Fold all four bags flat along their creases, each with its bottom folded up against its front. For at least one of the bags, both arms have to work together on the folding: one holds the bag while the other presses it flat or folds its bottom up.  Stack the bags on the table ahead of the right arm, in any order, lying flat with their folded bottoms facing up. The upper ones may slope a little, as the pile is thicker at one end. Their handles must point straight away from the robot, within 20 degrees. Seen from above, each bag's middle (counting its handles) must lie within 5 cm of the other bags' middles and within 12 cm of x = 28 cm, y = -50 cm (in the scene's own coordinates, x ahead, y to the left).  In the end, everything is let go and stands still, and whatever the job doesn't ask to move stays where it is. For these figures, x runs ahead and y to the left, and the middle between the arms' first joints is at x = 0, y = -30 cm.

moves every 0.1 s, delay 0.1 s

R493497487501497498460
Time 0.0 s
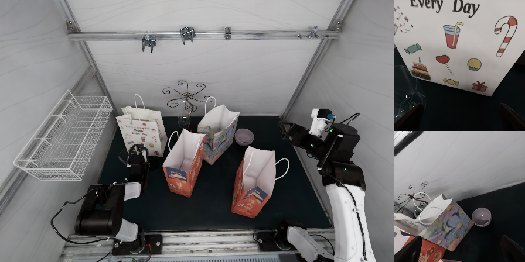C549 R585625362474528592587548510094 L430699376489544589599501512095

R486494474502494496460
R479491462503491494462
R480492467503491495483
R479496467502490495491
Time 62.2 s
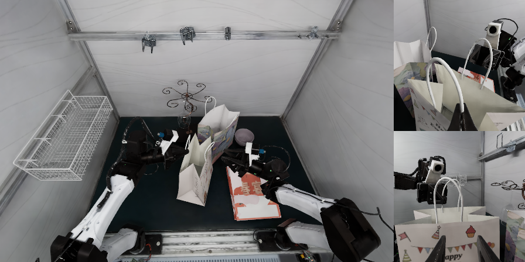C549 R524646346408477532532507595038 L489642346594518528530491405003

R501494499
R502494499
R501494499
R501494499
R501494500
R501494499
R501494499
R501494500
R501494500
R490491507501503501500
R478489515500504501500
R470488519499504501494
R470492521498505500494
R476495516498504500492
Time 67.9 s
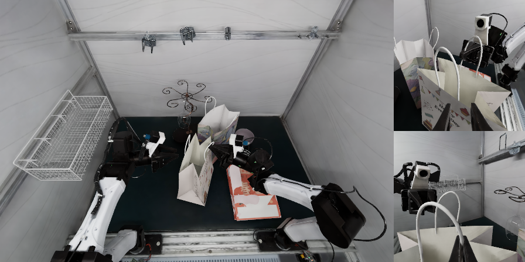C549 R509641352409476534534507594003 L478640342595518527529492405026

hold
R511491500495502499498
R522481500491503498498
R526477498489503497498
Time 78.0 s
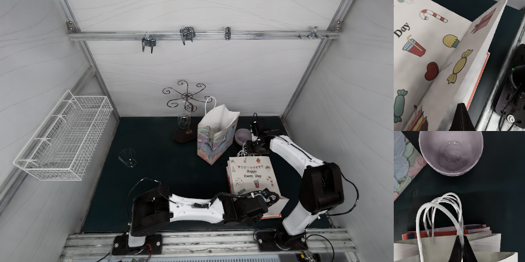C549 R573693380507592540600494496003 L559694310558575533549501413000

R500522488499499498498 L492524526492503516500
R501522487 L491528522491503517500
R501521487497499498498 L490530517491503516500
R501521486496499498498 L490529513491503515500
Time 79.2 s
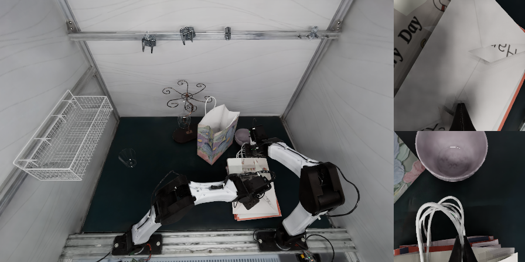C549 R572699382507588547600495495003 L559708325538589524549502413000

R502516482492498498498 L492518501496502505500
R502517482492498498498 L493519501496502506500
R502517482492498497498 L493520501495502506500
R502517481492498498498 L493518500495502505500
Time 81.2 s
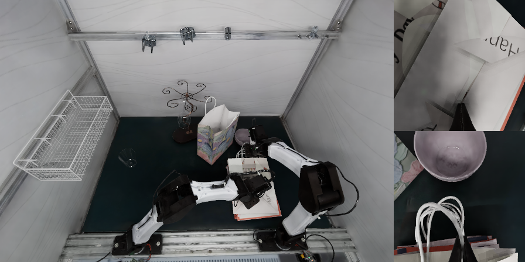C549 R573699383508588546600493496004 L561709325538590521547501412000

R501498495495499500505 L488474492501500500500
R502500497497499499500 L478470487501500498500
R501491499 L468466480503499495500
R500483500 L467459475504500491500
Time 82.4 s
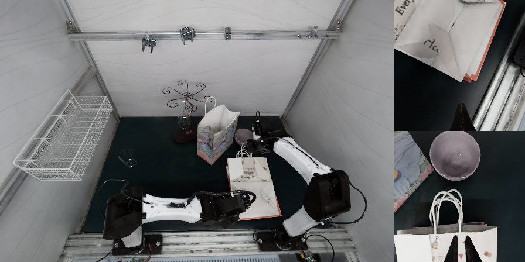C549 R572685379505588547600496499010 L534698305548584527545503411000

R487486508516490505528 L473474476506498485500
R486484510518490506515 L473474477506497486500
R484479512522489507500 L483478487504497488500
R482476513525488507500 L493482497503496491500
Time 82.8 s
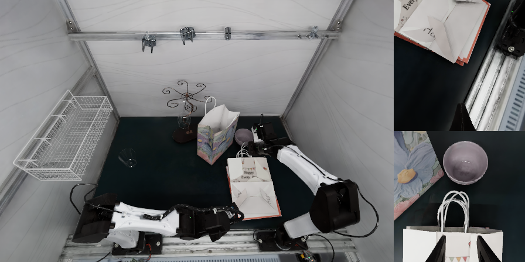C549 R569684378496582557600500506037 L524694295556577530544503410000

R481472513527487508500 L500487503502496494500
R480469515529486508500 L500490504501497495500
R479467514529486509500 L500491503501498496500
R479466513530486509500 L500491502500498496500
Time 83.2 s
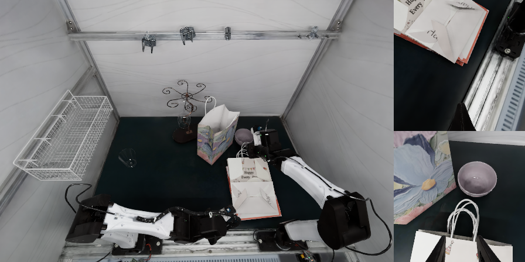C549 R565681378484569570598505518037 L523692295558574533546503411000

R480464511531486509500 L500490502500499496500
R481462510531486509500 L500491502500499496500
R482459508532486509500 L500491501501499496500
R482457507532486509500 L501491500501499496500
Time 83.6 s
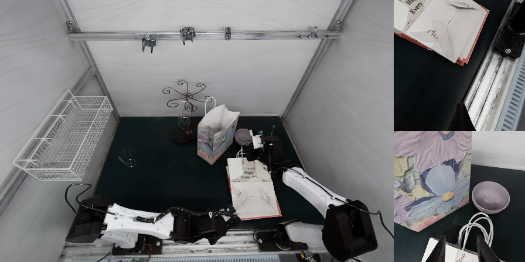C549 R559677378468551580594509532037 L523692295558574533546503411000

R484456504533486509500 L500491501501499497500
R484454501533486509500 L500491502500499497500
R485453498533486509500 L500490501500499497500
R485452495534486508500 L500490501500499497500
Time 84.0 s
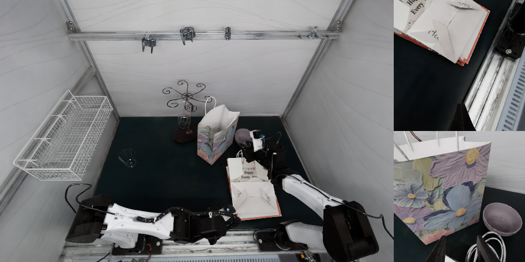C549 R554672378454528584589508545037 L523692295558574533547503412000

R486453492534487508500 L501491500500500497500
R487456490533487508500 L500491501500499497500
R488459490530488507500 L500491501500499497500
R489460491528489506500 L500491501500499497500
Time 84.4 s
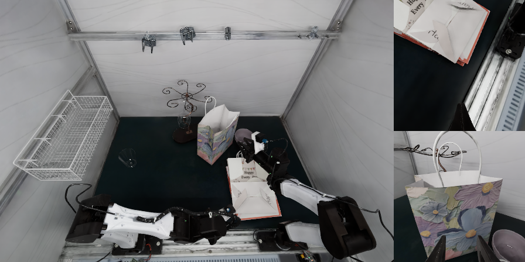C549 R550663376442503581582502558037 L523692295558574533547503412000

R491464492523491506500 L500491501500499497500
R493471495518494505500 L500490501500499497500
R494478498513496504500 L500491501500500497500
R494483501510497503500 L500492501
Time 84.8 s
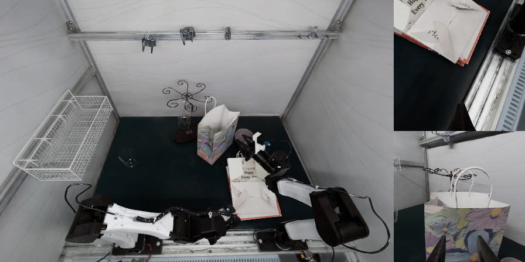C549 R547656374435485575576494565037 L523692295558574533547503412000

R495485503508498503500 L500493501
R494484504508498503500 L501494500
R492482505508498503500 L501494500
R493483504507498502500 L501494499
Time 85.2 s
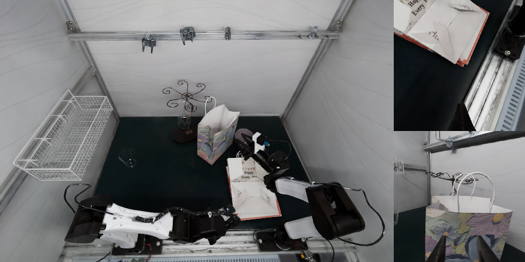C549 R545655375434481573575492566037 L523691295559574533547502412000

R496485503506499502500 L501494499
R498488502505500502500 L501494500
R499489502504500502500 L500494500
R499490502504500502500 L500494500
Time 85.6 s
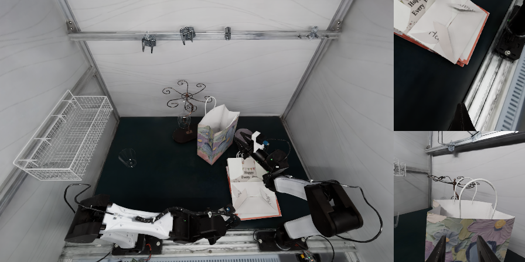C549 R544653375433479572574491566037 L523691295559574533547502412000

R499491503503500502500 L501494500
R499491503503500501500 L501494500
R499492503503500501500 L501494500
R499492503503500501500 L501494500
R499492503503500501500 L501494499
R499492503503500501500 L501494499
R499492503503500501500 L501494500
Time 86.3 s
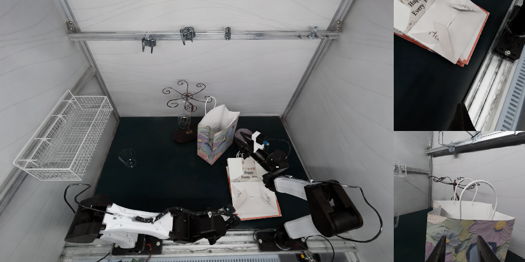C549 R544653375433478571574491566037 L523691295559574533547502412000

R500493502503500501500 L500494500
R500496501 L501494500
R500498500 L501494499
L501494500
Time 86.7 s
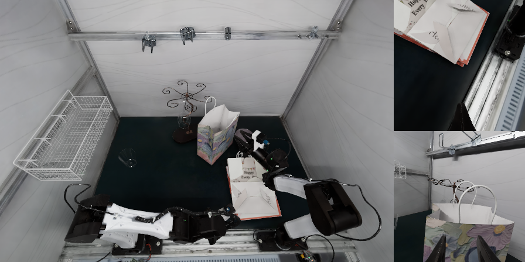C549 R544651376433477571574490566037 L523691295559574533547502412000

L501494500
L500494500
L501494500
L501494500
L501494500
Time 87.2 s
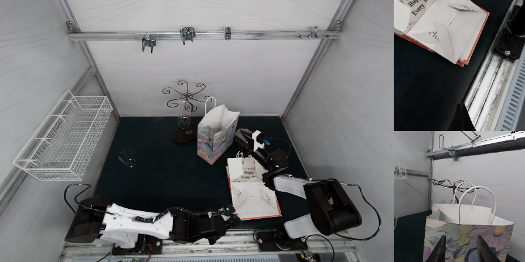C549 R544651376434476571574489566037 L523691295559574533547502412000

L501494499
L501494499
L501494500
L501494500
L501494500
R491498510499501500500 L501494499
R482497521498501500500 L501494500
R477495527497502500494 L501495500
R480499527496503499494 L500495500
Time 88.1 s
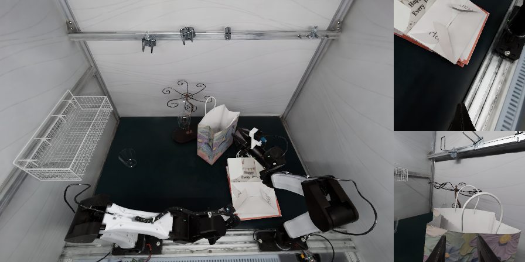C549 R540649379432475569573489568036 L523691295559573533547502412000

R489503519496504498500 L501494499
R492503516498503498500 L501494499
R493503514498503498500 L501495500
R494503512499502498500 L500495500
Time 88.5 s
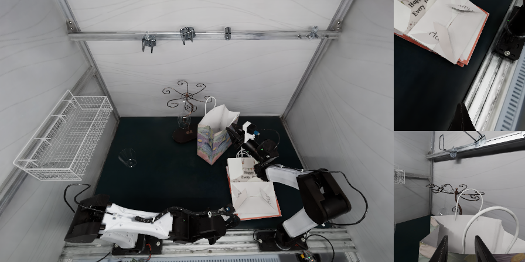C549 R534647384432475569573491568032 L523691295559573534547502412000

R497504508499502498500 L500495500
R501505505499503498500 L501495500
R502506503498503498468 L501495500
R501505503499502498468 L501496499
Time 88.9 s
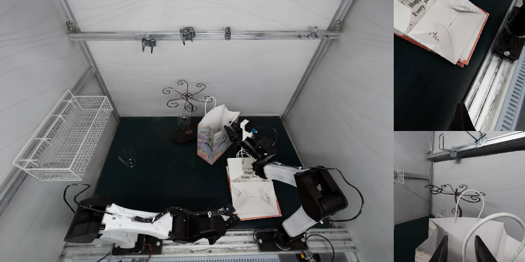C549 R533646386432475569573491568022 L523691295559573534547502412000

R501505503499502498488 L501496499
R501504502 L501496500
R501505502 L500496500
R501505502 L501496500
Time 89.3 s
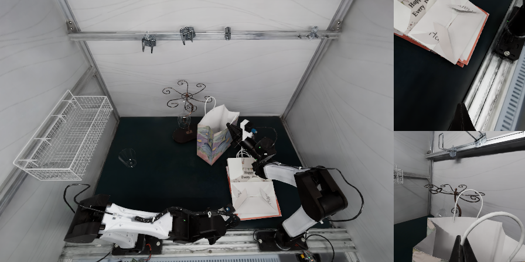C549 R533646386432475569573490567003 L523691295559573534547502412000

R501494498 L501496500
R501484493 L501496499
R502485493 L501496500
R503488494 L501496499
R503492498 L501496500
R503496500 L501495499
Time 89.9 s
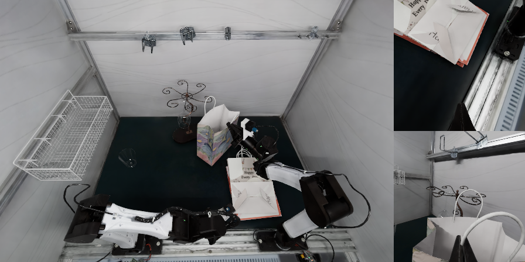C549 R532643384432476569573490568003 L523691295559573534547502412000

R503494499 L501496500
R503493499 L501496500
R503492499502502500498 L501495500
R503491499502502500498 L501496499
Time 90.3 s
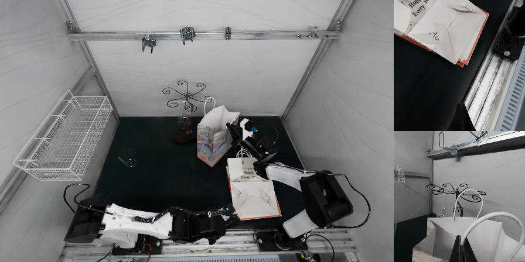C549 R532645385432478570573491568003 L523691295559573534547502412000

R503491499502502500498 L501496500
R503491498502502500498 L501495500
R503491498502502500498 L501496500
R503492498502502500498 L501496499
R503492498502502500498 L501496499
R503491498502502500498 L501496500
R503492498502502500498 L500496500
R503492498502502500498 L501496500
R503492498502502500498 L501496499
R503492498502502500498 L501496500
R503492498502502500498 L501496500
R503492498 L501496500
R502493498 L501495499
R501496499 L501496499
L501496500
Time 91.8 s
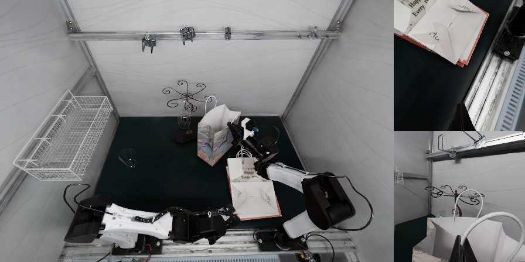C549 R533643384433477571574491567003 L523691295559573534547502412000

L500496500
L501496500
L501496499
L501496499
L501496500
R503486496500500502498 L500496500
R505472492500501505498 L501496500
R508458489500501507498 L501496499
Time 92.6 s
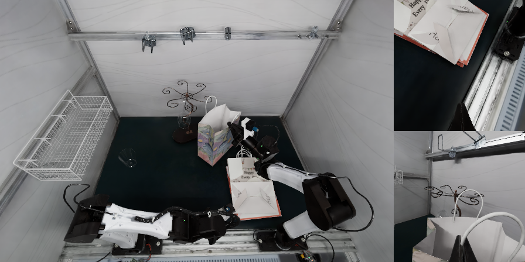C549 R533642384433477571574491567003 L523691295559573534547502412000

R507461491500501507498 L501496499
R509465493498501505498 L501496499
R510472495494502503498 L501496500
R513471495493503502498 L500496500
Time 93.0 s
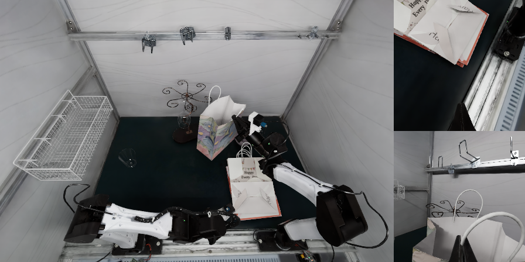C549 R535628380435470570575491565003 L523691295559573534547502412000

R511478496494503502498 L500496500
R514478498493505500498 L501497500
R516481501490507497498 L501497500
R517481502490507496498 L501498499
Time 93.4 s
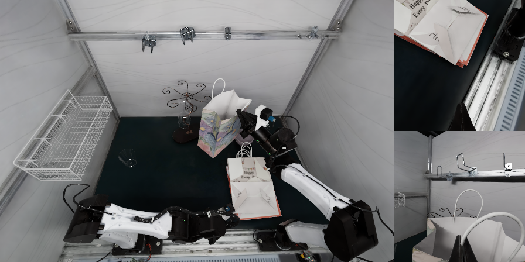C549 R538615376438471572577493564003 L523690295560573534547502412000

R522479501489510492498 L501498499
R524483502486512488498 L501498500
R524492505481514485498 L500498500
R524500507478514483498 L501498500
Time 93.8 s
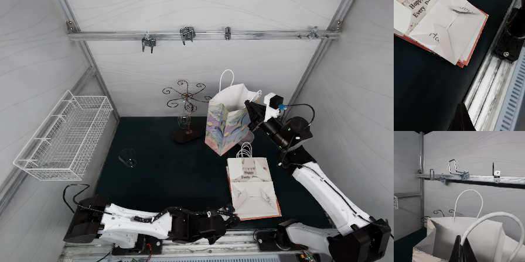C549 R544602374443478579582492557003 L523690295560573534547502412000

R522516509474514482498 L500498500
R521529511471514481498 L501498500
R518544515468514482498 L501498499
R516552516466513482498 L501498499
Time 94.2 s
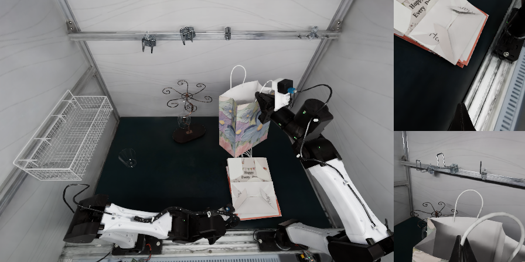C549 R550594373452497587587488548003 L523690295560573534547502412000

R514558514466513484498 L501498500
R512557510467512485498 L500498500
R510559507468511487498 L500498500
R509558506468511488498 L501498500
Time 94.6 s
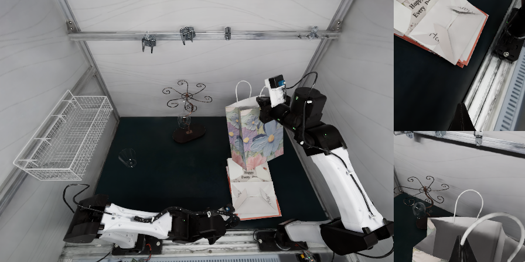C549 R554604377464527589591487540003 L523690295560573534547502412000

R509561505468512489498 L501498500
R508563504468512490498 L501498499
R507564502470512492498 L516500499501500498500
R507563502471512493498 L530502498
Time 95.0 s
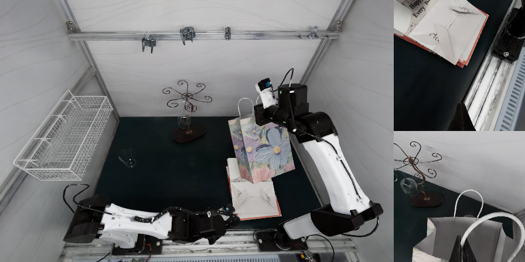C549 R555617379477553581593487535003 L523690295560573534547502412000

R506551501477510495498 L534502499
R505550501479511495498 L540501498502500496500
R504551500479511496498 L543499498502500495500
R502546501481510496498 L540499498502500495500
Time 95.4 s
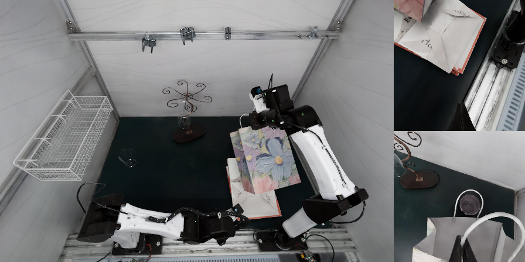C549 R556631379488571570595487529003 L532692295560573534547503412000

R502550502480510496498 L540501498502500495500
R502551502481511496498 L539501498502500495500
R502551501481511497498 L539501498502500496500
R502539500485509498498 L529500498501500497500
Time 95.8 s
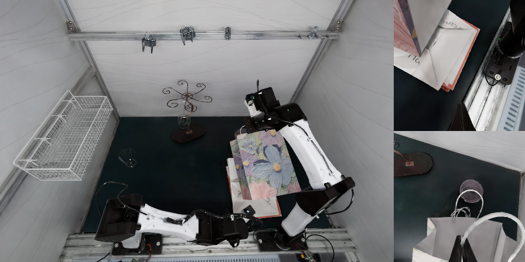C549 R556643380496582558596488523003 L543694294562570535547502412000

R502537499487508498498 L523500498501500497500
R501534498488507498498 L520501499
R501534499488507497498 L521502499
R501537499487506497498 L520504498
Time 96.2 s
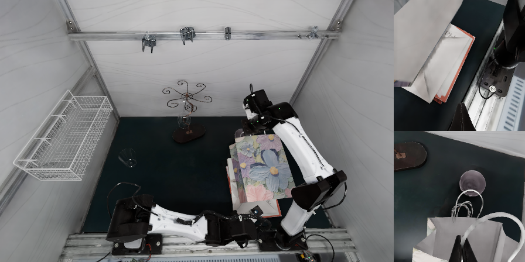C549 R556649380500586551598489518003 L550694294563569535547501412000

R501536499488505497498 L516503498502500499500
R502530498490505497498 L514503498
R502528497490505497498 L513503498
R502529497490504497498 L513503499
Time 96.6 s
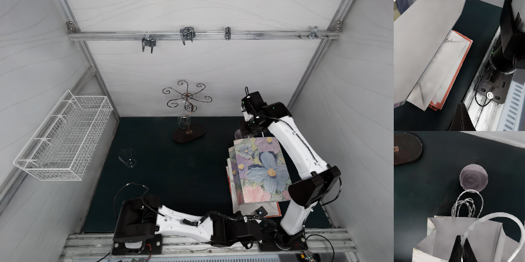C549 R556654381503588547598488516003 L553694294564568536547502412000

R502531497489504497498 L513503499
R502529497490504497498 L512503499
R502526496491504497498 L509503499
R503524496491503498498 L507503499
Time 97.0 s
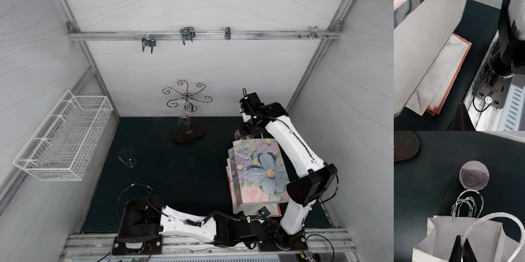C549 R556657381504590544598488514003 L556694294564568536547502412000

R503522495492503498498 L506504499
R503522495492502498498 L506504499
R503522495492502498498 L505504499
R503520495492502498498 L505503499
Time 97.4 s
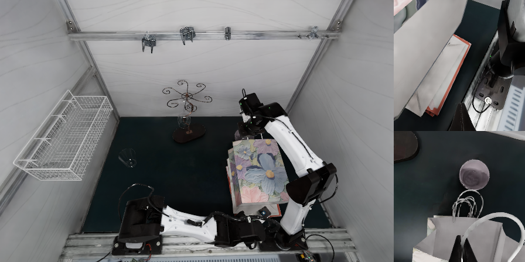C549 R556657381505590543598488514003 L556694294564568536547502412000

R503519496493502498498 L505503499
R503519496493502498498 L505503499
R503519496493502498498 L505503499
R502519496493502498498 L505503499
R503519496493502498498 L505503499
R502517496493502498498 L503502499
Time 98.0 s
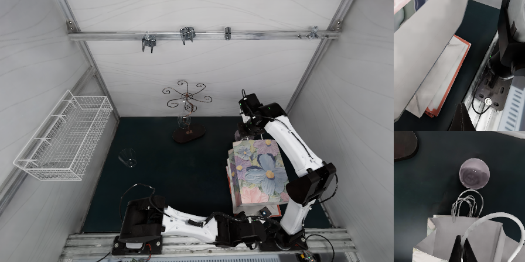C549 R556658381505590543598488514003 L557695294564568536547502412000

R502515497494502498498
R502514497494502498498
R502513497495501499498
R502512497495501499498
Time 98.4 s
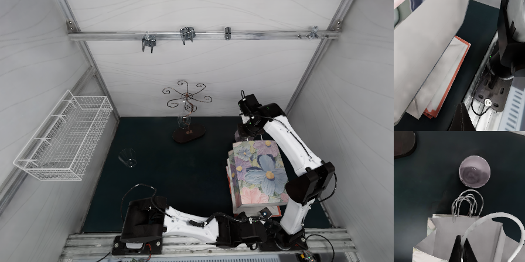C549 R556660381506591541598488513003 L557695294564568536547502412000

R502511497496501499498
R502511497496501499498
R502511498496501499498
R502510498496501499498
R501510498496501499498
